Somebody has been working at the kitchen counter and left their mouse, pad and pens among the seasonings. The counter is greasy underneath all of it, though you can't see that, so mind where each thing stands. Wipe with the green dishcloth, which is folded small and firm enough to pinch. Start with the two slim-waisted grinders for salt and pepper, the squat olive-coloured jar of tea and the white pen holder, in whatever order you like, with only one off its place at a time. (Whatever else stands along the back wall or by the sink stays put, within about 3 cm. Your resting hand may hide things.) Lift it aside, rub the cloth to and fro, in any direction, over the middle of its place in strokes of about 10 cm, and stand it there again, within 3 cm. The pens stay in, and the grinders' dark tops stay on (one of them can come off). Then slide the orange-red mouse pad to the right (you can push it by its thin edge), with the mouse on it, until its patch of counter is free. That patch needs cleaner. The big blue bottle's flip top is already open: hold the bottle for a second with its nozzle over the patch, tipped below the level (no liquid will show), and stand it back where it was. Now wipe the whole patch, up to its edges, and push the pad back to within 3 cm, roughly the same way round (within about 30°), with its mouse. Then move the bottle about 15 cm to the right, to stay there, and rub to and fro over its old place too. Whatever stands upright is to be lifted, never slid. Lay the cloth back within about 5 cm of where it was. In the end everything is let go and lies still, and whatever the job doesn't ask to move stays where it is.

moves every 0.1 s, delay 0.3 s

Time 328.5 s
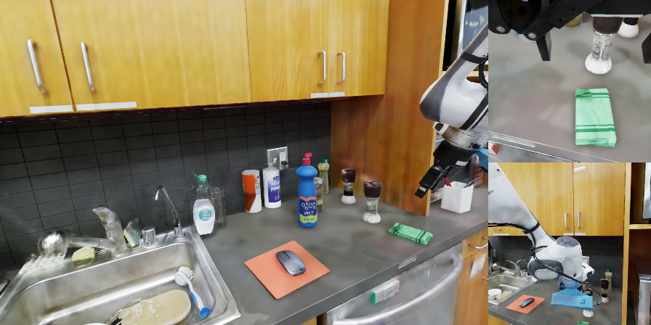C512 R629573415475591534419500441087e632444304

hold
hold
hold
hold
hold
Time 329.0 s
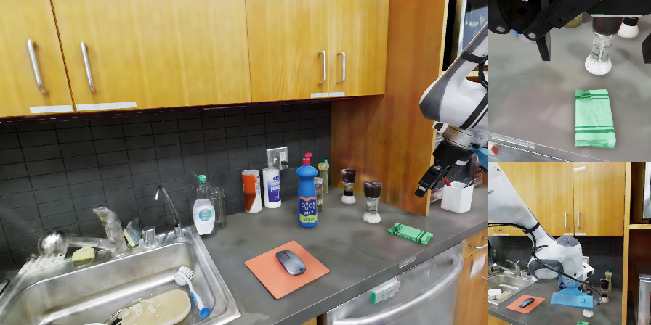C512 R629572415475591534419500441087e632444304

hold
hold
hold
hold
hold
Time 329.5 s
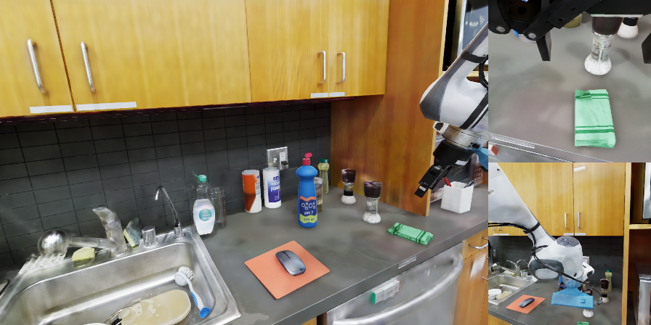C512 R629572415475591534419500441087e632444304

done
